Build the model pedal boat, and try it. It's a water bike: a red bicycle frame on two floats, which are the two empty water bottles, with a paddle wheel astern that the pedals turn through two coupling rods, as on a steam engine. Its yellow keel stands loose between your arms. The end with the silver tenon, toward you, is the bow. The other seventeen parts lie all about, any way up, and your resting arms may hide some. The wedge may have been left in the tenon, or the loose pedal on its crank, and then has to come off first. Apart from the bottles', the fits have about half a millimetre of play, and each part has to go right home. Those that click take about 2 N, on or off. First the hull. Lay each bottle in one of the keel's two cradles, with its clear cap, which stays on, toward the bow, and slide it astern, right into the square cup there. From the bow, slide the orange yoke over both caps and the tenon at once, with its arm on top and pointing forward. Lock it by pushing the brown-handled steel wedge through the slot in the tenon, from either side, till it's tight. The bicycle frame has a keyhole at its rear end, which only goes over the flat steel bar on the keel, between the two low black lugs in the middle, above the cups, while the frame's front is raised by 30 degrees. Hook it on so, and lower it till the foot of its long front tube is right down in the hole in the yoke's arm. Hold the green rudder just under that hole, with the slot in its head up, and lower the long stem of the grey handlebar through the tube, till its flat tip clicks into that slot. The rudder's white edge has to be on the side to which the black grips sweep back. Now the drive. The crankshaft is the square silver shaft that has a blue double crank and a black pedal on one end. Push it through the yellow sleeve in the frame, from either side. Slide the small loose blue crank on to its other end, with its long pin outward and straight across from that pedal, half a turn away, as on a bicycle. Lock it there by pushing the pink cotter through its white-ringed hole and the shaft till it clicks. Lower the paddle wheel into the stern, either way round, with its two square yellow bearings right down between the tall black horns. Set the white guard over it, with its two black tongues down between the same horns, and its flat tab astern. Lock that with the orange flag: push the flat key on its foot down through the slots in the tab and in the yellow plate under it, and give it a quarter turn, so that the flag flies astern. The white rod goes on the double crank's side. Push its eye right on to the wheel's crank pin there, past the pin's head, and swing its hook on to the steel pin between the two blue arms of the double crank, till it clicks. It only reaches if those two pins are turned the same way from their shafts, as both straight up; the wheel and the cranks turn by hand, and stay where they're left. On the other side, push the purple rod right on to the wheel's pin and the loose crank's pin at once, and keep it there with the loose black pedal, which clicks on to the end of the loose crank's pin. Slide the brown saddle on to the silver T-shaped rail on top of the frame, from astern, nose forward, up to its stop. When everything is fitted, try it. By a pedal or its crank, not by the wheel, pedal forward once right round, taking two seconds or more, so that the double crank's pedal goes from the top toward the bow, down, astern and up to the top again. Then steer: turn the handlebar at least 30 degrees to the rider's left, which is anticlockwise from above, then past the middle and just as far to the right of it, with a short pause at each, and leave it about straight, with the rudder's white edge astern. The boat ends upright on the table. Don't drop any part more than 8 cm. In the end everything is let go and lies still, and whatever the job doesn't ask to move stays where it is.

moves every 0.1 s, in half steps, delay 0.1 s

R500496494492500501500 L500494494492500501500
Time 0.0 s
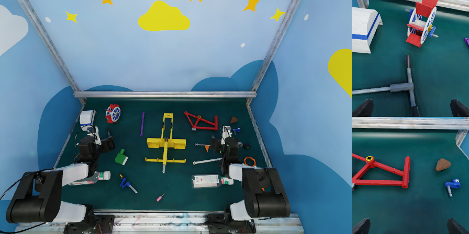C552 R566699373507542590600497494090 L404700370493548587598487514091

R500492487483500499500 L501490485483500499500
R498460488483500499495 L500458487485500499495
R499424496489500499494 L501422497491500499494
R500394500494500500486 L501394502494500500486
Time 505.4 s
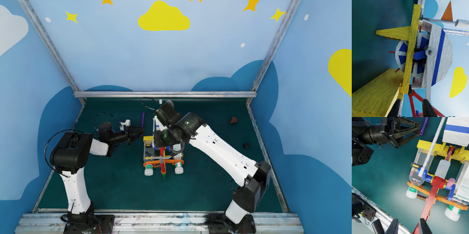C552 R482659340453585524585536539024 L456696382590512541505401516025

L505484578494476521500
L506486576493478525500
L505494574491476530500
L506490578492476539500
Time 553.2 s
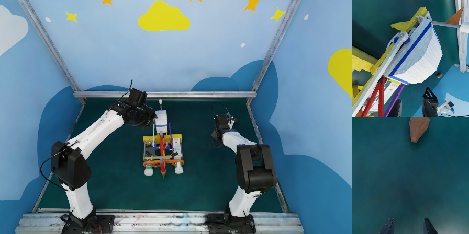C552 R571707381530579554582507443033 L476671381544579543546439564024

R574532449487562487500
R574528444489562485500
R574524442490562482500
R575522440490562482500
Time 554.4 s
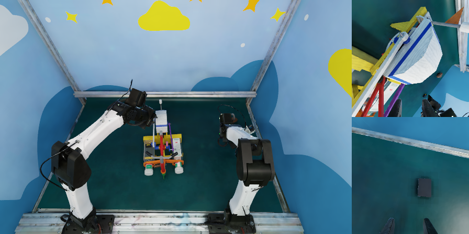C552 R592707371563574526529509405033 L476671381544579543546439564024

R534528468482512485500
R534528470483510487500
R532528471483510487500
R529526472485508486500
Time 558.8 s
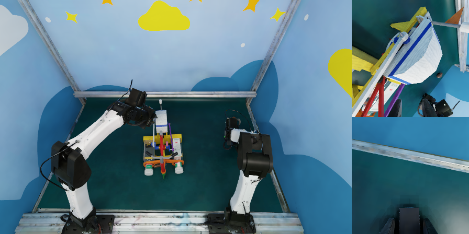C552 R604717369570570516522500402029 L476671381544579543546439564024

R500500500500500500488
R499500498500500500490
R499500498500500500490
R499500498500500500490
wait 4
R493484492489494504490 L497486497504514505500
R484466484477488506490 L496472495507528508500
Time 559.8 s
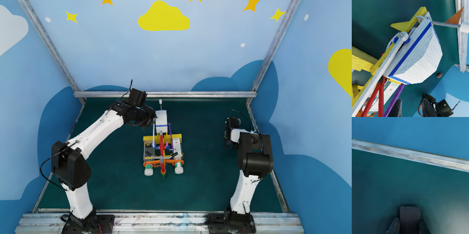C552 R604717369569570516522501403022 L476671381544579543546439564024

R475440495472478511490 L491456492513542513500
R466416507471470514490 L489450491515548514500
R463396516477466512490 L486458483513550515500
R461386517480464511490 L489466480511550515500
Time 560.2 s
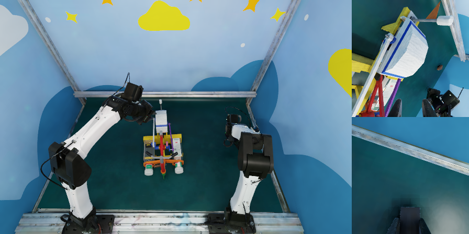C552 R601712369563577512531489406022 L474663382548577542557436551024

R463400508482468510490 L491478478509544514500
R459406503482466510490 L491478478508542512500
R458404501484466509490 L490478476510542511500
R458404501488466508490 L491476478509538510500
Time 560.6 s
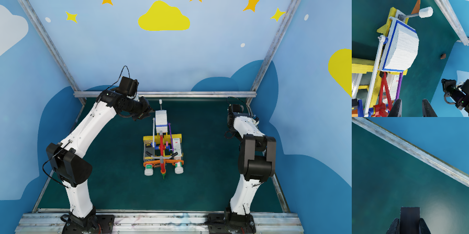C552 R597700373556582515546484413022 L472657381552576538569436534024

R452398501490462509490 L488468477514542510500
R447398498489456510490 L487462473516548510500
R442404496487452513490 L486462471520552508505
R439410493487448513490 L486466469522554510505
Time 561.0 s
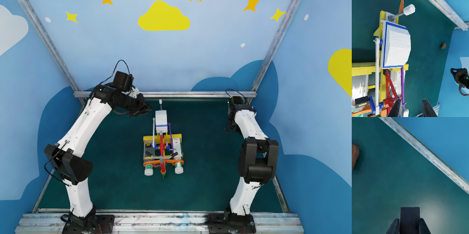C552 R591688375547586518562482424022 L470650379556575535576436514025

R437422487487448513490 L488476468522554510505
R436430483489446512490 L490480470523556507500
R436434483489446512490 L491486473525556507500
R436436485492444513490 L492492475527556506500
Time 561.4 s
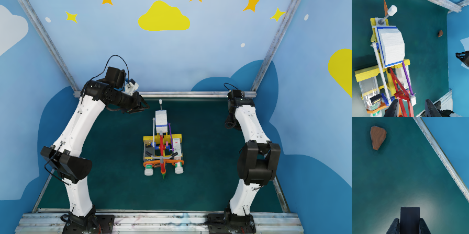C552 R582680374536591521580482443022 L467644377561573530578439488031

R437436487494444513490 L493498479530556503500
R434440486495444512490 L494500483532554502500
R433442482497444511490 L495508485534554500505
R431444482500442513490 L497508484535552499505
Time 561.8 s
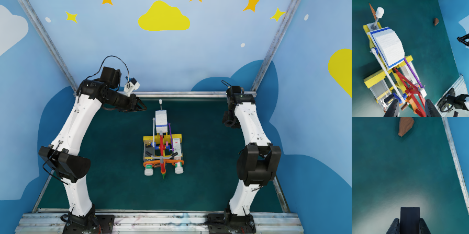C552 R574675373523595523593485466022 L464645376566571525574444463032

R433444482500442513490 L497508484541552497500
R434444484502442514490 L496502482544552494500
R434446484504442513490 L496504482550552492500
R433450482504442513490 L497510484552552492500
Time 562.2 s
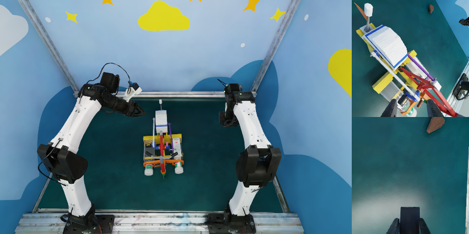C552 R566672372510597523599491492022 L462652375570569518564451441035

R432450480507442515490 L498526480553550489500
R431448481507442515490 L498534480553550489500
R431448481509442514490 L496542474555548488500
R431448481511442515490 L495540472559548487500
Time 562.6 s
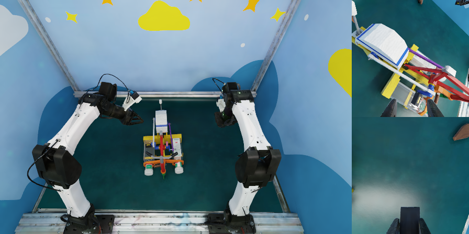C552 R557669371498597523598498518021 L460662373575565514548462421035

R432452478511442515490 L495542464559544487500
R436454477511444515490 L495540459558544485500
R448454481513456513490 L499516471548534486500
R450454481513458515490 L500516468548532486500
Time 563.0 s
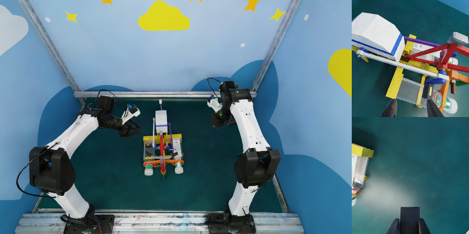C552 R549667369486597521591504542021 L457674367579560512532477408035

R447456479513456515490 L500522460548532486500
R451458480514462512490 L500522456540528487500
R445456480516456516490 L501524458544530488500
R442456477516452518490 L502524460552530485500
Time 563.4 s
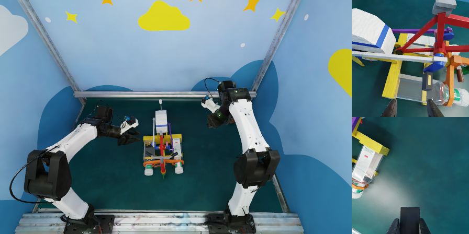C552 R544665368477595519581508558021 L456682362582556512519493402035

R436456477519446519490 L510528459540524487500
R431456476521444520490 L522524463528518489500
R429458477524444522490 L525504479520514489500
R430460479526444523490 L520490483511510490500
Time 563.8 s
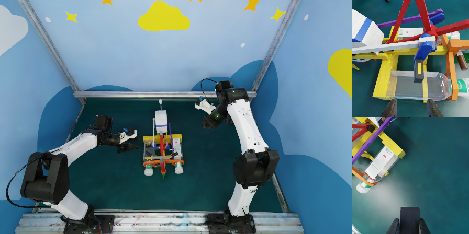C552 R537664366466593516565510575021 L455690357584552513512507401035

R431468476527442525490 L516482484508510491500
R431478474526442523490 L511482482506508492500
R431490476527442525490 L510484480504508492500
R431494481530444526490 L510484480503508491500
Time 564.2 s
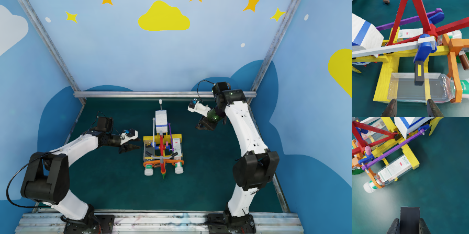C552 R528663364455588514543508590022 L456690358585551514510510401035

R431508481532444527490 L512486479501508491500
R431520481535444529490 L512488477499508492500
R435532475532448527490 L509490482500506494500
R442538470532454527490 L506494487501504496500
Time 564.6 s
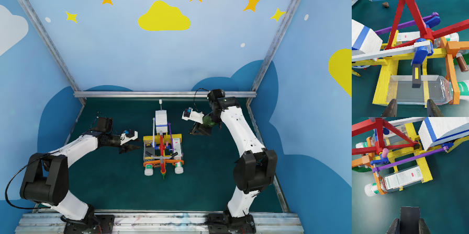C552 R521671361444582508519504598022 L457688356586549513509511401035

R450528474529462524490 L504498492
R457520470525468524490
R462512473521474520490
R466510467517478520490
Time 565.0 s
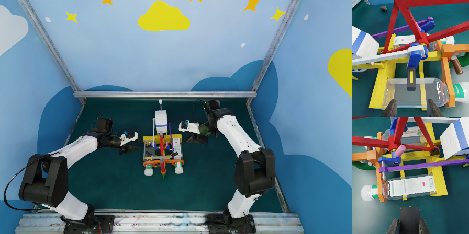C552 R516681357437578503503498600022 L458688355587548512507511401035

R469506468512480517490
R474492479511486515490
R474486479509488514490
R474486477506490513490
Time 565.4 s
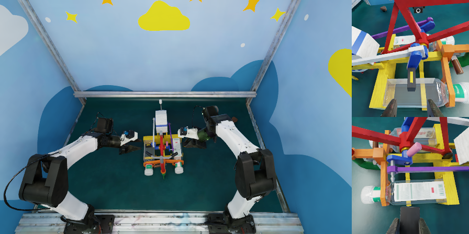C552 R514686354434575501496495600022 L458688355587548512507511401035

R472488471504490511490
R472488471503490510490
R474488473501492510490
R477488474501492510490
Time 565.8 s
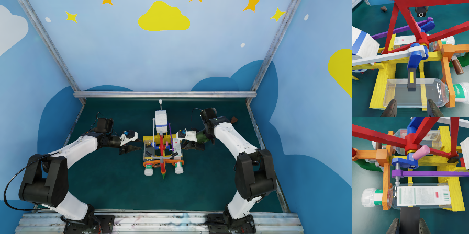C552 R512688352434575500493494600022 L458688355587547512507512401035

R479488473501492510490
R479486475501494510490
R482482478501494510490
R484478482503496510490
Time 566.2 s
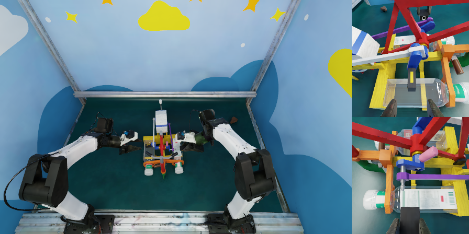C552 R511689351433575498492495600022 L458688355587547512507512401035

R486478483503496510490
R486478483503496510490
R486478482501496508490
R487482485501496508490
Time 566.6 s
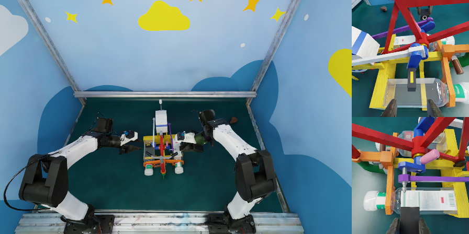C552 R510689350432574499491493599022 L458688355587547512507512401035

R492488490
R498496494
hold
hold
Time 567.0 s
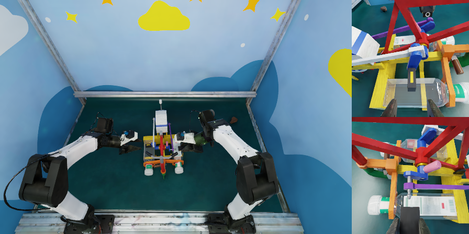C552 R508686349430571498490492599022 L458688355587547512507512401035

hold
hold
L515508508
L527514512501498504500
L535518516
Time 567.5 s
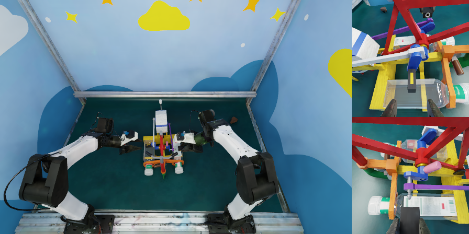C552 R508686349430571498490492599022 L459687355587547512507512401035

L528526516
L521532514497494503500
L512532511495494504500
L511528509494496502500
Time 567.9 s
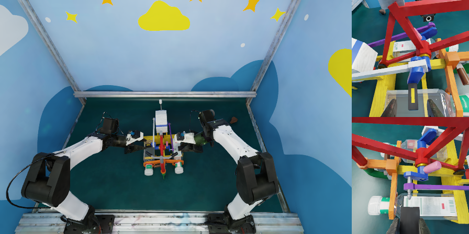C552 R508686349430571498490492599022 L464688356587548512506514401035

L509526510
L511526507
L512528505
L511528503494498502500
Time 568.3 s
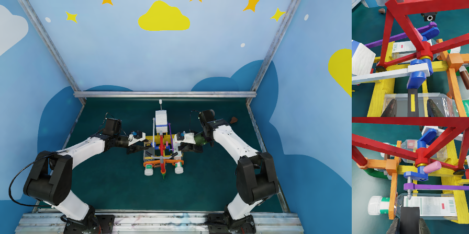C552 R508686349430571498490492599021 L466690356587547512506514401035

L508526504494498502500
L502524506494498502500
L499522504
L497520505
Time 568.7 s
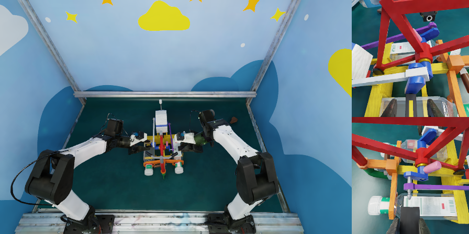C552 R508686349430571498490492599021 L468691356587547511505513401035

L497520505
L497520505
L499516503
L499510503
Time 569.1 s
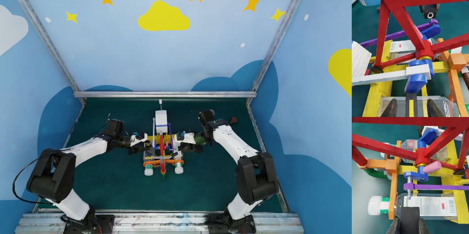C552 R508686349430571498490492599021 L468692356587548511506512401035

hold
hold
hold
hold
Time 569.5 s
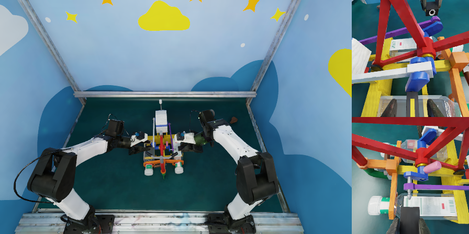C552 R508686349430571498490492599021 L468693357587548511506512401035

hold
L499500498500500500471
L499500498500500500471
L500500500500500500486
L500498500500500500495
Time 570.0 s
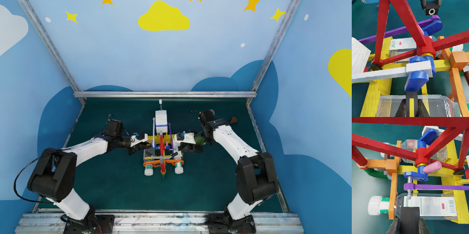C552 R508686349430571498490492599021 L468693356587548511506511401012

L500498500500500500495
L500498500500500500495
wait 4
R496502499
R489502499499500503490
R489504499
R486504496
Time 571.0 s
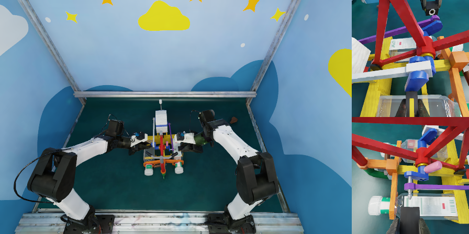C552 R508687348430571498490493599021 L468693356587548511506511401012

R487502498
R489500499
R492498502
R494498502
